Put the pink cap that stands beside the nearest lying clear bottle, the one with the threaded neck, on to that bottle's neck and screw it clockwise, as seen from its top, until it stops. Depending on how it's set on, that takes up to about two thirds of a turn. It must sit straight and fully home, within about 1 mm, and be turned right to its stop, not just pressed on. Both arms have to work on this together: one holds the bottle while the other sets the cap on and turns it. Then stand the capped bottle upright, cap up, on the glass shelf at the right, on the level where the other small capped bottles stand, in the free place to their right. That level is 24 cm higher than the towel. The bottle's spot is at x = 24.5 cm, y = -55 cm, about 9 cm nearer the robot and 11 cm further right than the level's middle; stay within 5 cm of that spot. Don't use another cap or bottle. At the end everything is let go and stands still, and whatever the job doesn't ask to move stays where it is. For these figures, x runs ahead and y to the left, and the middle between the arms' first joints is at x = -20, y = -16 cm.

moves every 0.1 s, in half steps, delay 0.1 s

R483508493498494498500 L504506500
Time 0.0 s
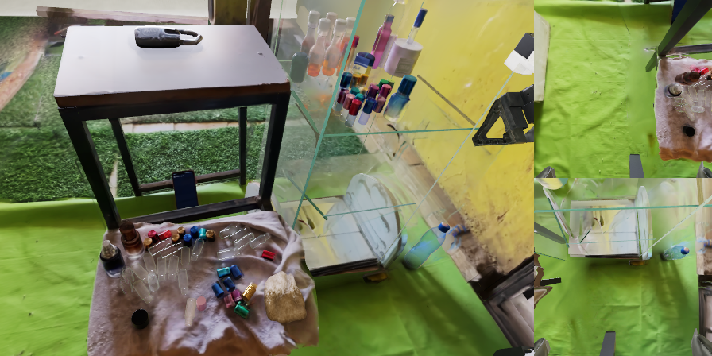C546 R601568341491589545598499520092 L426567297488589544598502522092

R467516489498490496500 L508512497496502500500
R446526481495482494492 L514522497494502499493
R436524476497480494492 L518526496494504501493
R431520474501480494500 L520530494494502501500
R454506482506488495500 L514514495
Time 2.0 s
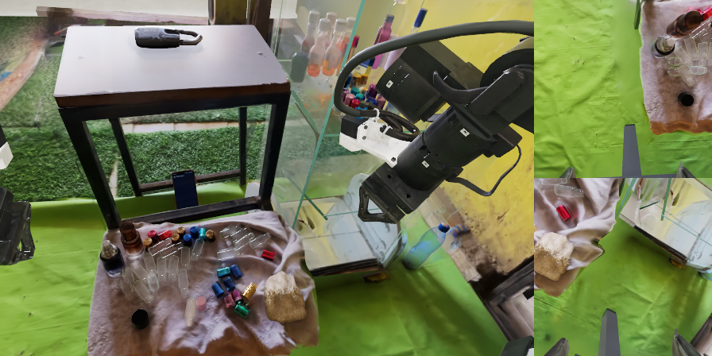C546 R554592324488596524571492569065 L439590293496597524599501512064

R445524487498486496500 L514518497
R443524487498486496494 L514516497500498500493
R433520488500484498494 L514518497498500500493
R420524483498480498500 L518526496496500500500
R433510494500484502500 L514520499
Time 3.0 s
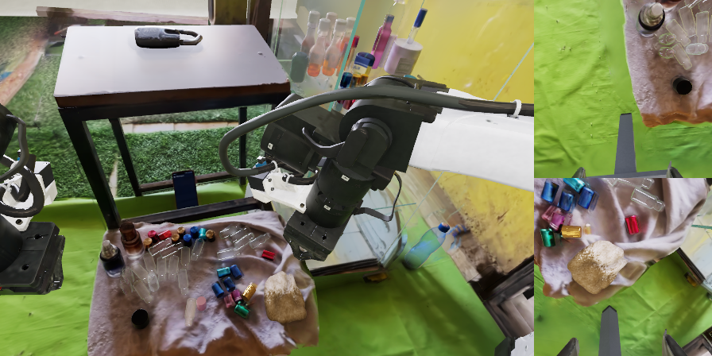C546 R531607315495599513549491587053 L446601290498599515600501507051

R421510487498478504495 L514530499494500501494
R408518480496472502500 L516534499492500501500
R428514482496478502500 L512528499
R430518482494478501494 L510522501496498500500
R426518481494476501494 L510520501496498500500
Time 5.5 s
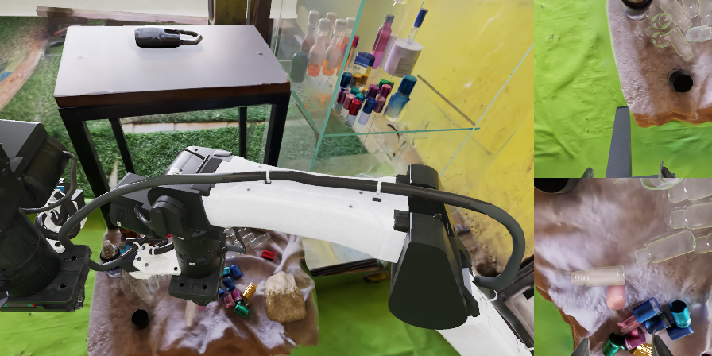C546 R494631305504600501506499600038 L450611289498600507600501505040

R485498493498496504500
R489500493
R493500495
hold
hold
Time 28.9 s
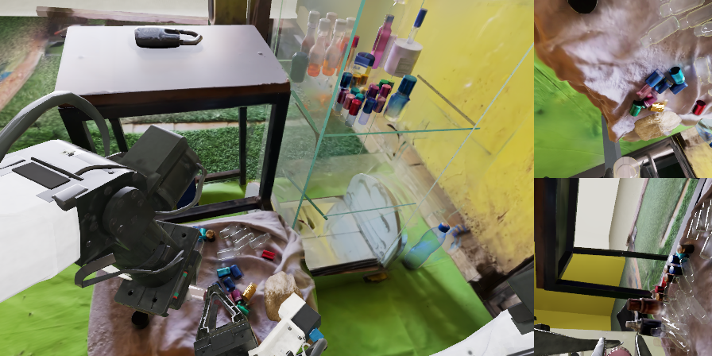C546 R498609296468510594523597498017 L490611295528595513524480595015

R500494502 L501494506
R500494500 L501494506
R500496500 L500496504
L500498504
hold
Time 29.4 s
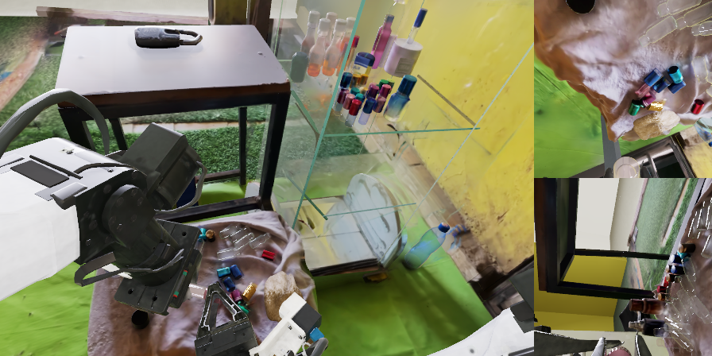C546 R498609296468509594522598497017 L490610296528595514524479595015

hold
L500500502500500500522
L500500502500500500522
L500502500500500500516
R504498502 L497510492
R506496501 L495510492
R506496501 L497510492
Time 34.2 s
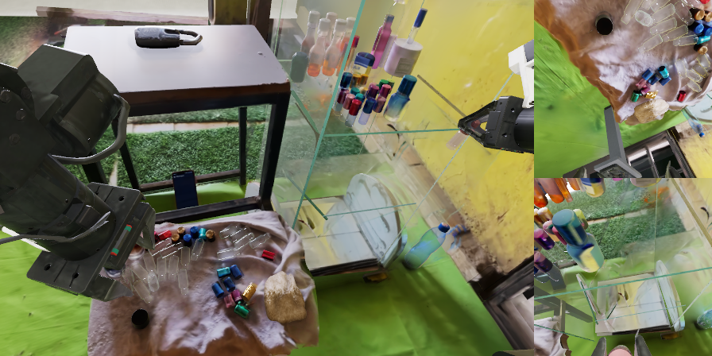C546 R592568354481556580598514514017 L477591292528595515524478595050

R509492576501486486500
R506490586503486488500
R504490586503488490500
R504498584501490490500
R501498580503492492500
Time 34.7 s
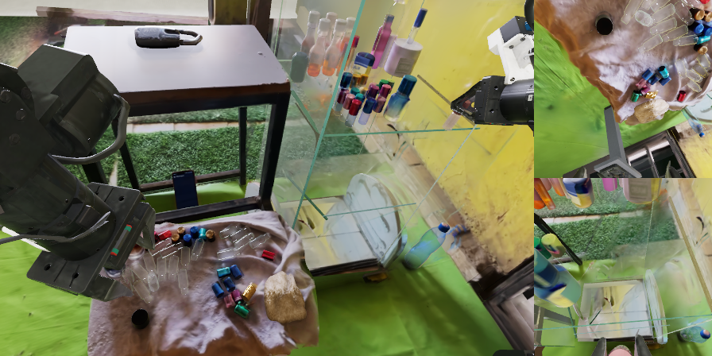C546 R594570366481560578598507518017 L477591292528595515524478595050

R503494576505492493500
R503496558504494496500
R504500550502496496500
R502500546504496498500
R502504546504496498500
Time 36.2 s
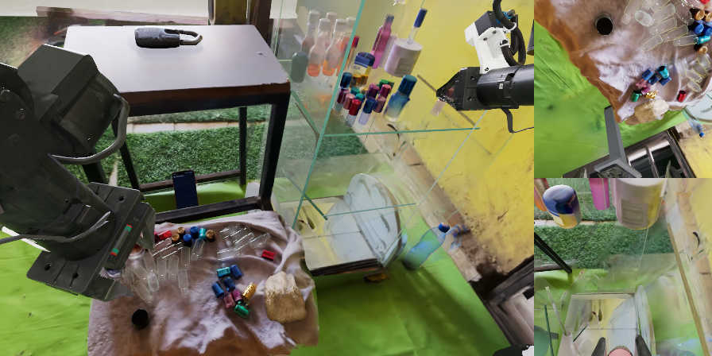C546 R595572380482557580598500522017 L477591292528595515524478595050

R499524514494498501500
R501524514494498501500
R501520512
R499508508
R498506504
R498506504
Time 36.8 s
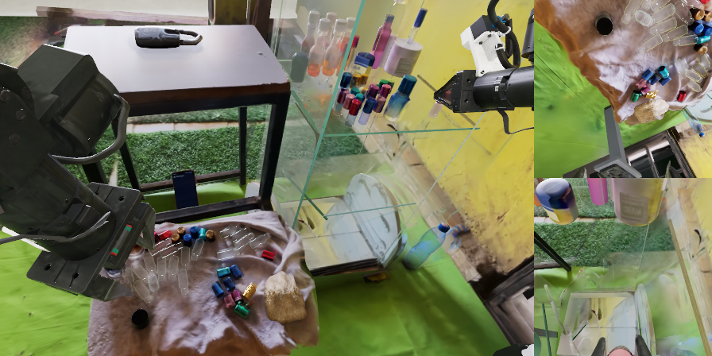C546 R595575381482559579598500522017 L477591292528595515524478595050

R498506502
R498506502
R498506500
R498504500
R500504500
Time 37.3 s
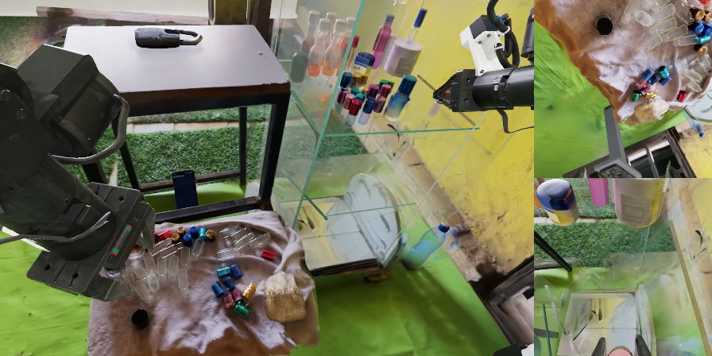C546 R595575382481558579597501523017 L477591292528595515524478595050

R500504500
R500504498
R500504498
R500504498
R500504498
R500504498
R500504498498500500520
R500504498498500500520
R500498500502500500511
R500482498506500499500
R500482498506500499500
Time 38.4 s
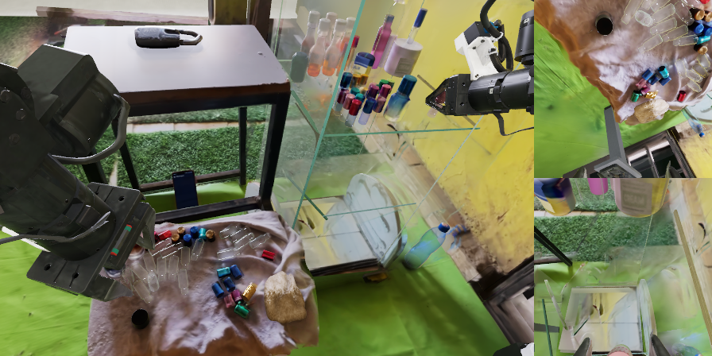C546 R595578382481561577597502523035 L477591292528595515524478595050

R500482498506500499500
R501480490
R504476482
R508470457
R514466436
R519466420502500500505
R519468420504498500505
R514476430
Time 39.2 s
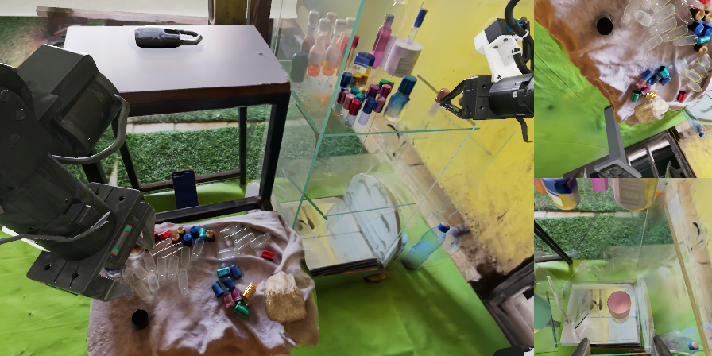C546 R598572370483560578598501521040 L477591292528595515524478595050

R511484441500498500505
R508490451498496502505
R506494459
R505494465
R501496470
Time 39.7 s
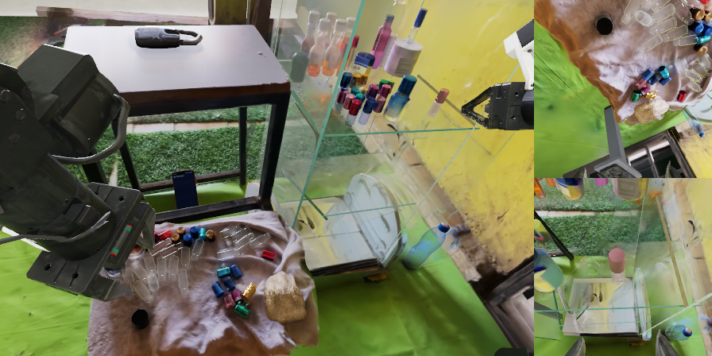C546 R601569362482559579598501521044 L477591292528595515524478595050

R502496474
R502498476
R502498476
R502498476
R500498478
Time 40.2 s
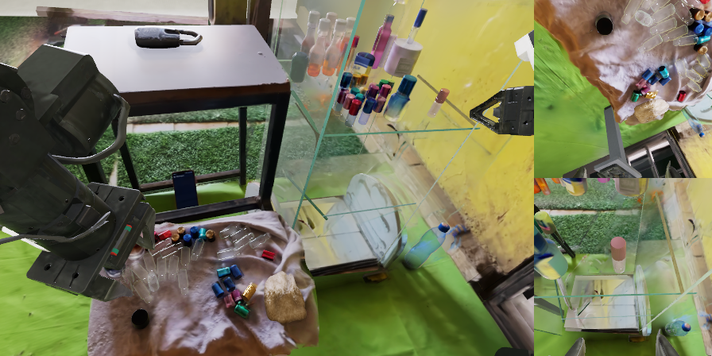C546 R602568357482559579598501522044 L477591292528595515524478595050

R499500484
R499502490
R499506492
R499506492
R497502494
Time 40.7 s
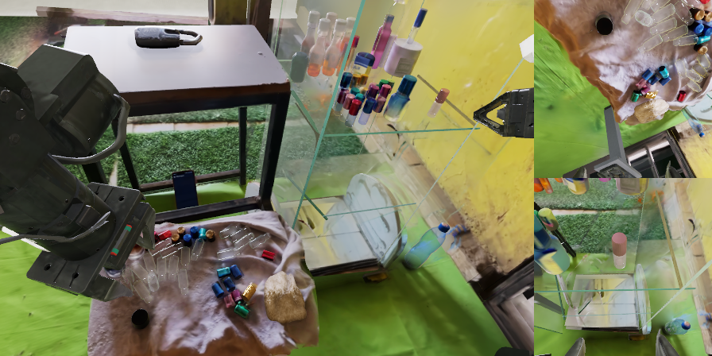C546 R602568356481559578597501522044 L477591292528595515524478595050

hold
hold
hold
hold
hold
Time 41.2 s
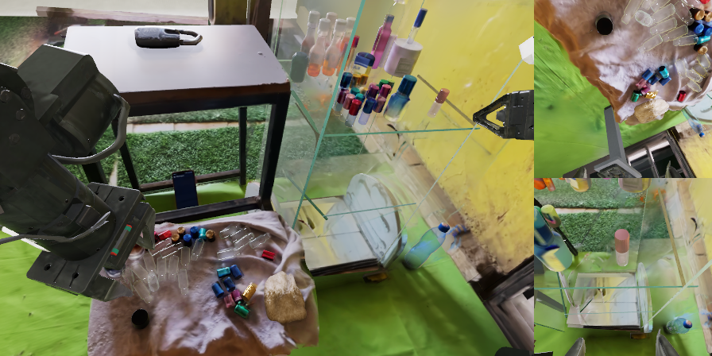C546 R601568355481559578597502523044 L477591292528595515524478595050

hold
hold
hold
hold
hold
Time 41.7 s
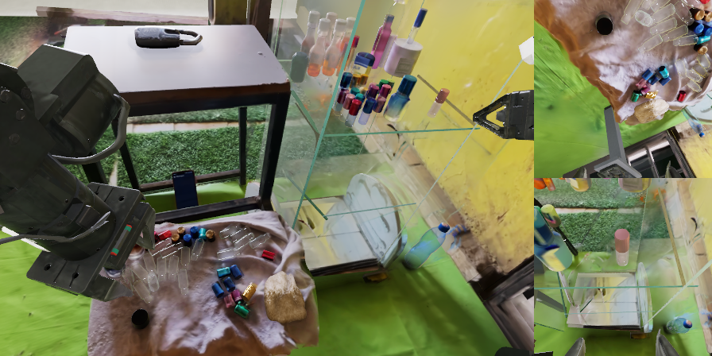C546 R601568355481559578597502523044 L477591292528595515524478595050

hold
hold
hold
hold
hold
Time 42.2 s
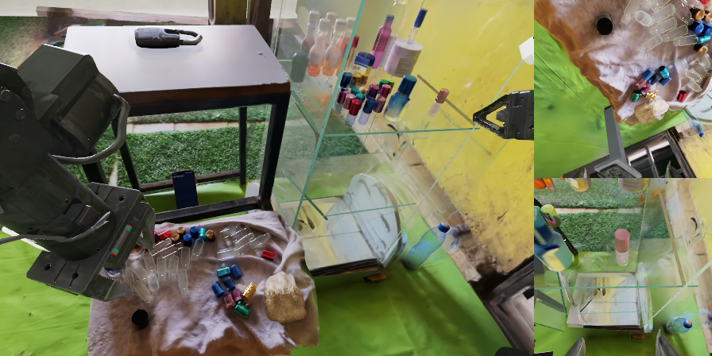C546 R601568355481559578597502523044 L477591292528595515524478595050

done
